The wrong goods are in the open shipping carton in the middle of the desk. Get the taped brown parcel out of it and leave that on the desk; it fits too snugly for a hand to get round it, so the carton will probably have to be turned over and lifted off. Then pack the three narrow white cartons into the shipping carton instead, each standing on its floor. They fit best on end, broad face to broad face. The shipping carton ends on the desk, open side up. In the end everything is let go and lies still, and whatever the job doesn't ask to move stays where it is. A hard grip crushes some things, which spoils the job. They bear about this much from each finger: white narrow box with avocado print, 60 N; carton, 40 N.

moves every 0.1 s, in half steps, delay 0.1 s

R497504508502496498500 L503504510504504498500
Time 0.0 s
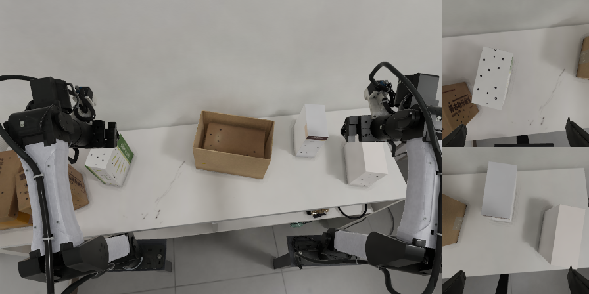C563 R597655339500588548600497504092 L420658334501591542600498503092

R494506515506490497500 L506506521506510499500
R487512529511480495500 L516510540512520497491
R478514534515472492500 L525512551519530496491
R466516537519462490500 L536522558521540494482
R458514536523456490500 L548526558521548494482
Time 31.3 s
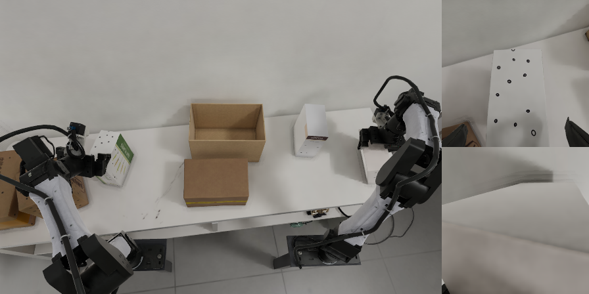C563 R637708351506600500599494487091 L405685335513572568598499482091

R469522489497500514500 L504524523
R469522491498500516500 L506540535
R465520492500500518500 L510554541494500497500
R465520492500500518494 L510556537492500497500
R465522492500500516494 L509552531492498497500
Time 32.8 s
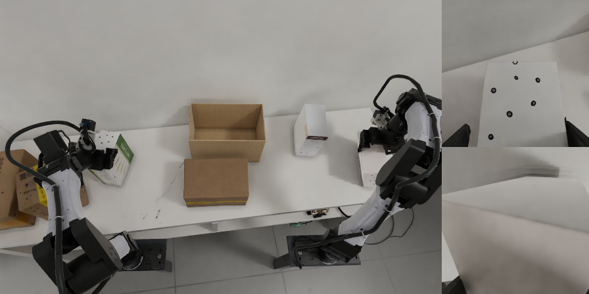C563 R634704347499600495599500488082 L406695344512572568598500482083

R441432510546496503504 L500502500500500500488
R442442500540496502504 L500500500500500500488
R500500500500500500504 L500500500500500500488
R500500500500500500504 L500500500500500500488
R502508500498500500504 L500500500500500500491
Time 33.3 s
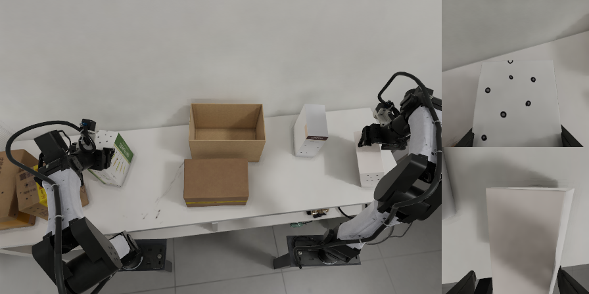C563 R628697347497600509599504489072 L406695344512572568598500482065

R498486498506500497504 L500500500500500500494
R498482500507500495504 L500500500500500500494
R498482500507500495504 L500500500500500500504
R500482500507500495504
R502482498507500493504
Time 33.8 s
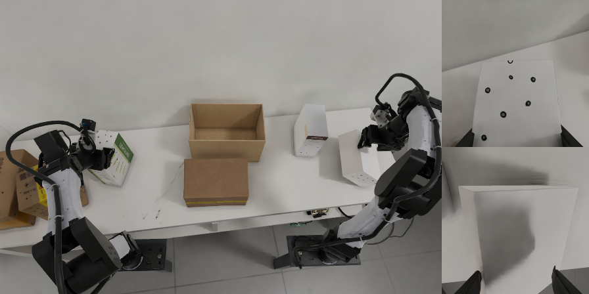C563 R628699348496600508599505489061 L406695344512572568598500483065

R502484498505500494504
R500490498502500496504
R500498498500500498504
R500502498500500500504
R500500498500500500504
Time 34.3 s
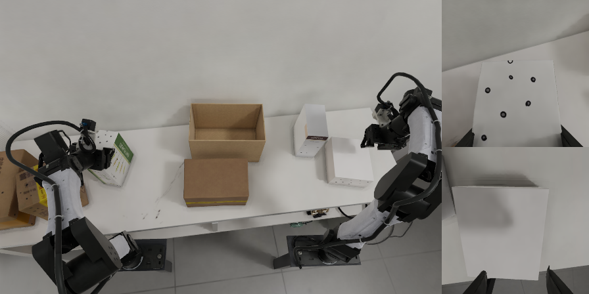C563 R628697347498599510599503489050 L406695344512572568598500483065

R500500500500500500504
R500498500500500500504
R500500500500500500504
R500500500500500500504
R500500500500500500504
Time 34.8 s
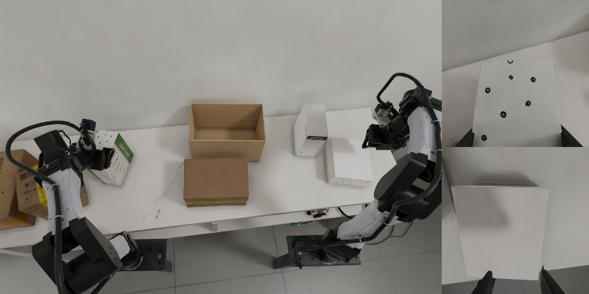C563 R628697347498599510599503489039 L406695344512572568598500483065

R500500500500500500504
R500500500500500500504
R500498500500500500504
R500500500500500500504
R500500500500500500504
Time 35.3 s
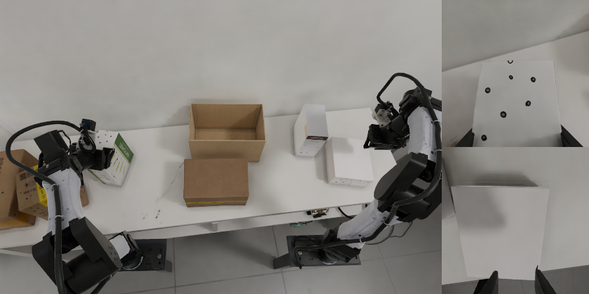C563 R628697347498599510599503489029 L406695344512572568598500483065

R500500500500500500504
R500500500500500500504
R500500500500500500504
R500500500500500500504
R500500500500500500504
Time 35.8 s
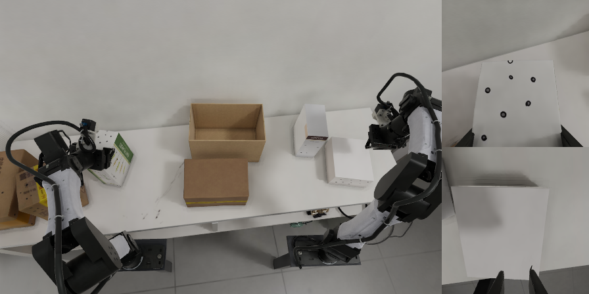C563 R628697347498599510599503489018 L406695344512572568598500483065

R500500500500500500504
R500500500500500500504
R500500500500500500504
R500500500500500500504
R500500500500500500504
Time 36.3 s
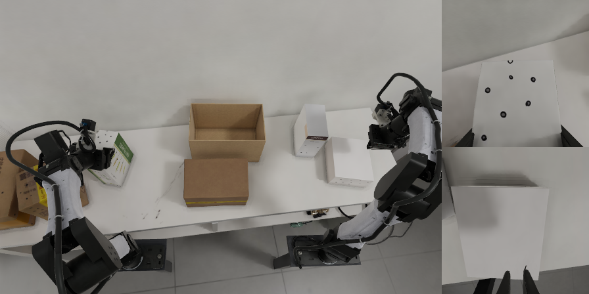C563 R628697347498599510599503489009 L406695344512572568598500483065

R500500500500500500504
R500500500500500500504
R500500500500500500504
R500500500500500500504
R500500500500500500504
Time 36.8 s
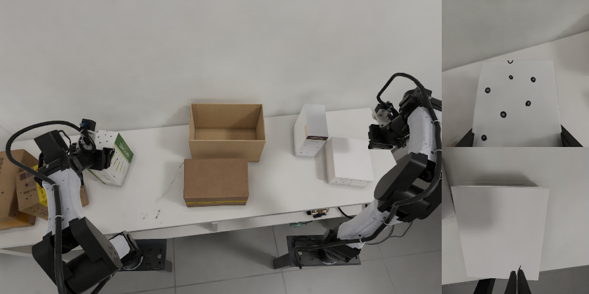C563 R628697347498599510599503489000 L406695344512572568598500483065

hold
R504502496504496500500 L500484500
R507504493510494501500 L500468500
R510510485518486500500 L500438500
R515514477524482501500 L497408506
R506512479520482504500 L492408515510500505500
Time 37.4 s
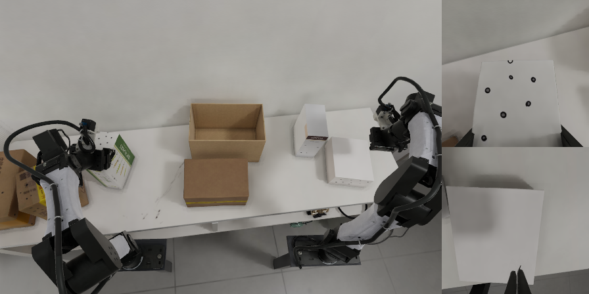C563 R631698346501598519600500493000 L407693342515576563598495483065

R502512480520478504500 L508398523513500507500
R500516484524476503500 L530402519510498505500
R500518480526476503500 L540396520508496503500
R498516478526474501500 L544390519512494501500
R496516479526472499500 L549394515512492501500
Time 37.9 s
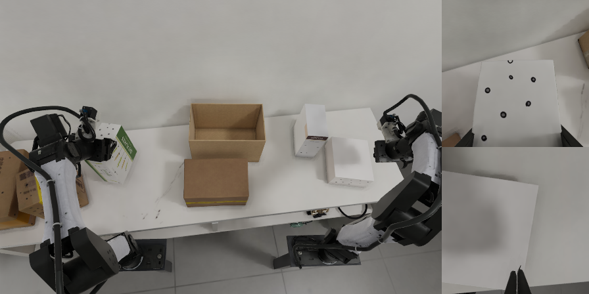C563 R633701341501594534600497504000 L414680345515577562598496482065

R494516479526472497500 L555400510512492499500
R491512487520478500500 L557402508512492499500
R489508493514482502500 L558402506512490497500
R490506501510486503500 L558402504512490497500
R492506499510490503500 L558404504515490496500
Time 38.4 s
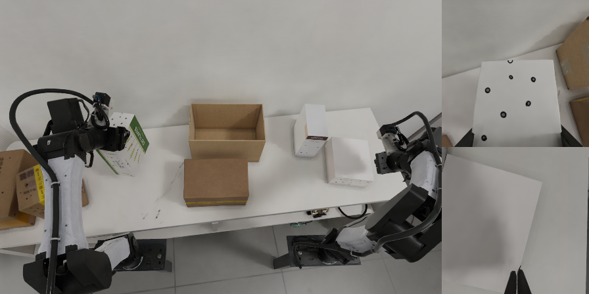C563 R634703337501590544599492514000 L427670346516577561598494481065

R496504500510492503500 L560406504515490496500
R496504498508492503500 L560408502515490494500
R496504498508492503500 L562412505515490494500
R496506498508494503500 L561418509513490495500
R494506497510494503500 L561426513513490495500
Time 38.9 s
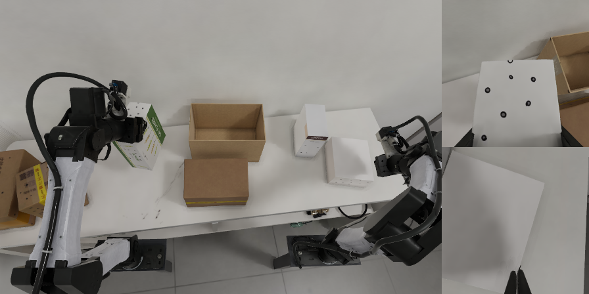C563 R634703336501588547598490517000 L442658346519575564598492480065

R494506497510494503500 L560432521513486495500
R494506497508494503500 L560434525514484498500
R496506498508492503500 L559436527514482498500
R496506500508494505500 L557442530516480500500
R496504500508494505500 L557446534518478500500
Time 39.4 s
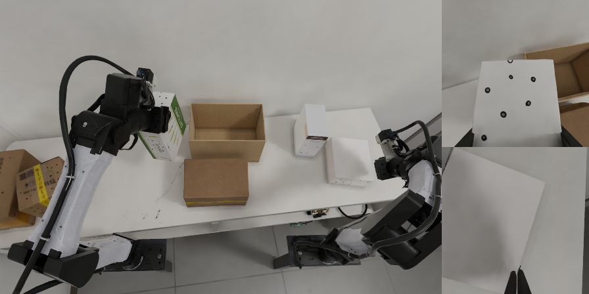C563 R634704335502587550597487519000 L460651350519573566598492480065

R494504501506494505500 L554450538520478500500
R494504499506496503500 L554452542522476500500
R494504499506496503500 L555452546526476501500
R494504499506496505500 L553452546526476501500
R496504502506496505500 L529454533522478500500
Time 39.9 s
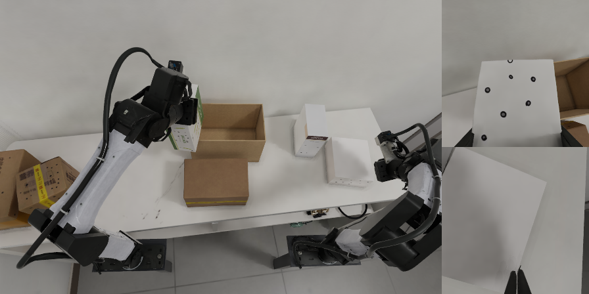C563 R634704335502586552597485521000 L478650358512569571599498486065

R496504502506496505500 L519454528522480500500
R496504502506496505500 L519452526524480499500
R496504502506498505500 L525454525524484499500
R496502502504498504500 L522460522520484498500
R496502500 L514458520518486498500
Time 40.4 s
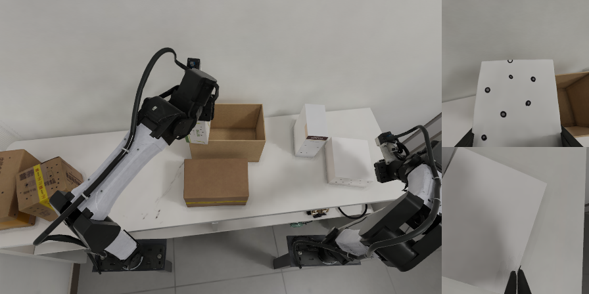C563 R633704335500584554597486522000 L485651361505565576600502492065

L504454517519488496500
L502454514517488496500
R500504498500500500500 L505456513517490496500
R500504496 L509460511517490496500
R500504496500498498500 L509460511517490496500
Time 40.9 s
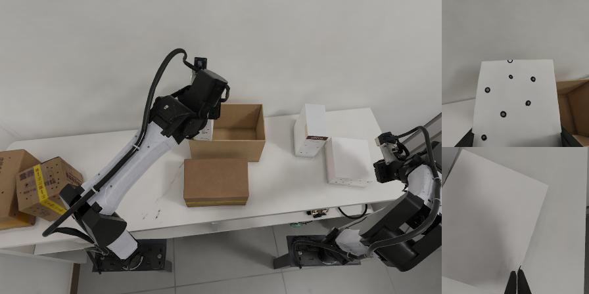C563 R633704335499584554597486522000 L488650363502563578600503495065

L511462511515490496500
L507462513515492496500
L501464510513492495500
L495460508513494495500
L493458507513494495500
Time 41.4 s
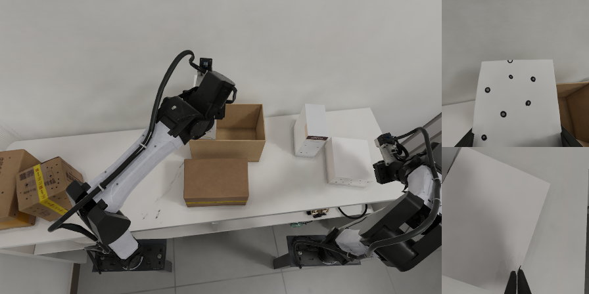C563 R633705334499584554596486523000 L490651364500561579600504497065

L495458506513494495500
L495458506513494495500
L495464506511496495500
L496478504506496497500
L496488500
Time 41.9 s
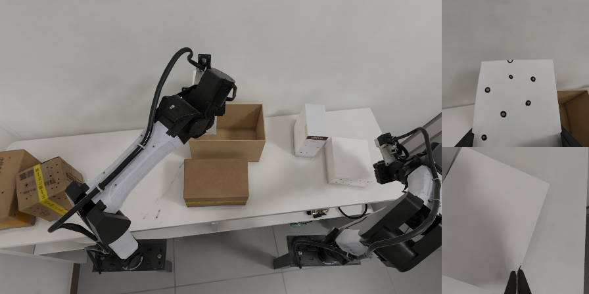C563 R633705334500584554596486523000 L490647364499558582600503499065

L498492500
hold
hold
hold
hold
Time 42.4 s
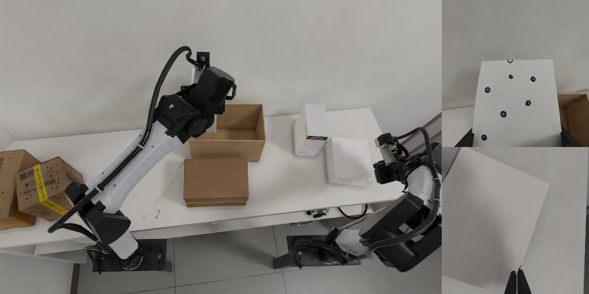C563 R633705334500584554596485523000 L490645365499557582600502500065

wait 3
R500514500500500502490 L503516494498500502490
R500530500 L507528489
R498544500495500506500 L504538482
R494552497493500507500 L498548480
R496552498493500507500 L490540477
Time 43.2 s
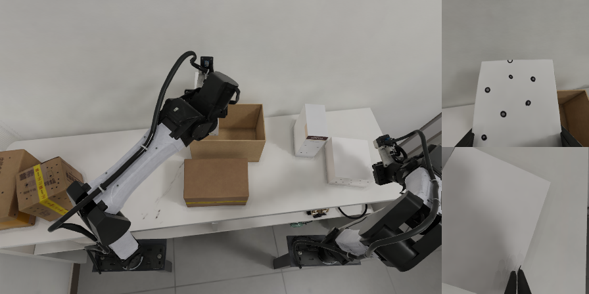C563 R634709335500583555596485523000 L492651363499558581600503499065

R494548495493500507500 L486530476
R493540489489502507500 L486524482
R492538483485502506500 L485522488500496500490
R492538479483502506500 L487526493
R491542473479504506500 L488530495
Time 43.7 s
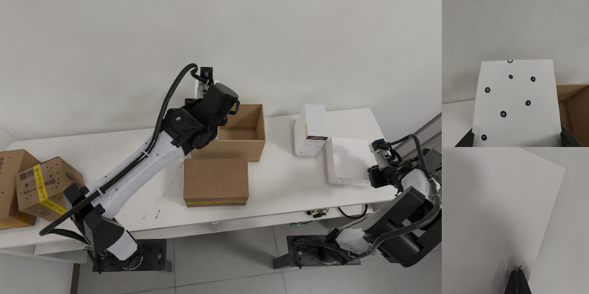C563 R633713334498584554596487523000 L491655362498557582600502501065

R490548467475504507500 L490534499496500504490
R488554461473506507500 L488538503493500505490
R487560456469506509500 L489540507491500505490
R485568450465506508500 L491550509487500505490
R484574444463506510500 L492564515483500506490
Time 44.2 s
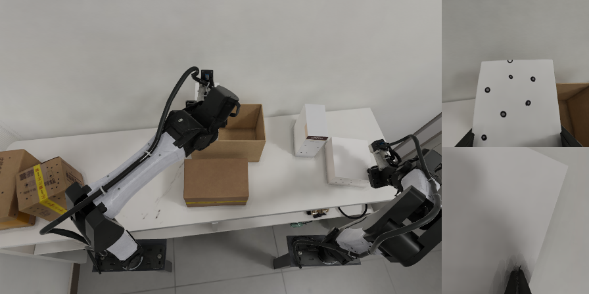C563 R633714334498585553597488523000 L491657362498558582600502501065

R483580438459508510500 L493578523479500510490
R483578438459508510500 L493584525477500510490
R483578438459508510500 L493578525477500510490
R491576437459508508500 L494570521481502506490
R499576436457510503500 L494568519483502506490
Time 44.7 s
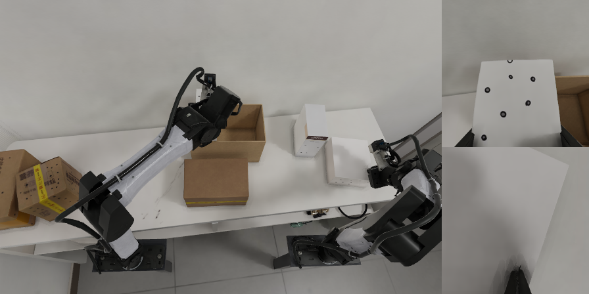C563 R633714334498585553597488523000 L491670366493567574600508501065

R505574434458512499500 L494568519485502506490
R513572433456514497500 L492576521485500508490
R519572432456516497500 L488580515487500509490
R526572430456516497500 L487582509489502509490
R528572431456516499500 L483582504489502509490
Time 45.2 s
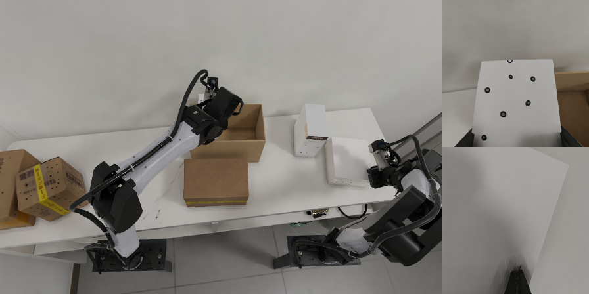C563 R633714334498585553597488523000 L492679369493570571600509501065

R527572433455516503500 L482586502489500511490
R527572433455514505500 L480580500489500509490
R527572433457514505500 L480572498491500509490
R525574432457512505500 L480562498493500509490
R525574434457512505500 L480558498493500509490
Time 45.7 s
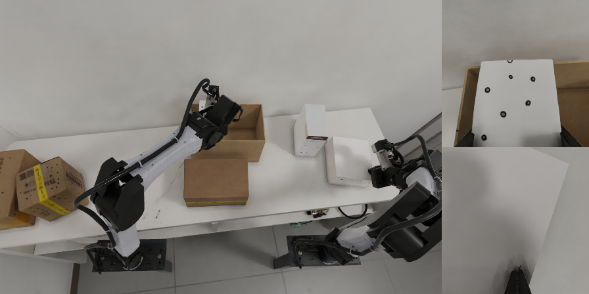C563 R633714333492584553597495522000 L492688370492571570599511500065

R527574435457510505500 L478552498491500509490
R527576435457510505500 L478544498491500509490
R527576435457510505500 L480536498493500507490
R527576435457508505500 L480536498493500507490
R529576437457508503500 L480536498493500507490
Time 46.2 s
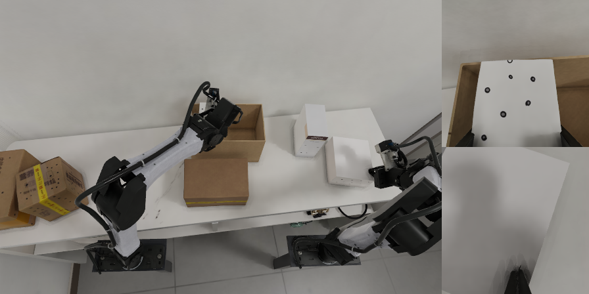C563 R634714333483582554597504523000 L492690370492571570599511500065

R529574439457508503500 L480534498493500507490
R531574439458506501500 L484526498493500505490
R531574441458506501500 L490516499
R532572443458506501500 L496508500
R532572443460506502500 L500504500
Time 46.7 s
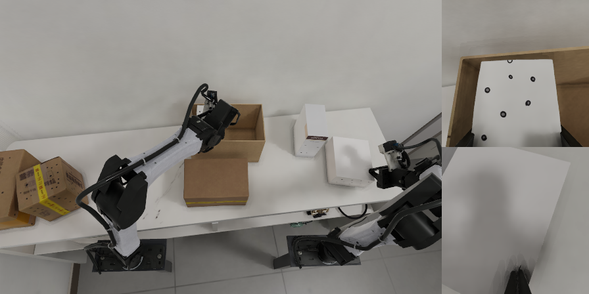C563 R634714333476580555596512524000 L490693369489572568599514500065

R532572445460504502500
R534570447462504500500
R534570447462504500500
R536568450462502498500
R535568452464502500500
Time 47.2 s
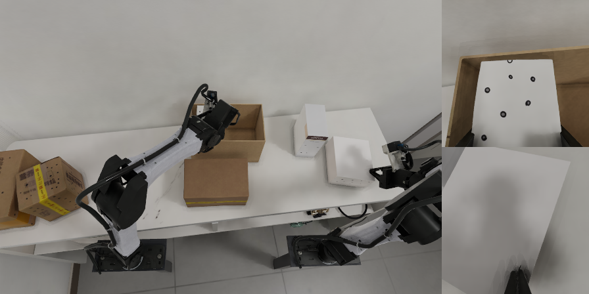C563 R634714333469577556595521524000 L490694369489573568599514500065

R535568454464502500500
R535566456466500500500
R533566457466500500500
R533566459468498499500
R533566459468498499500
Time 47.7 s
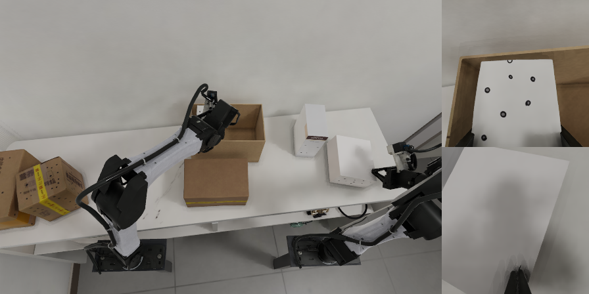C563 R636714333463574556593528524000 L490694369490573568599514500065

R532564461470498501500
R532564463470496501500
R530564465472496501500
R530562467472496501500
R528562469474494501500
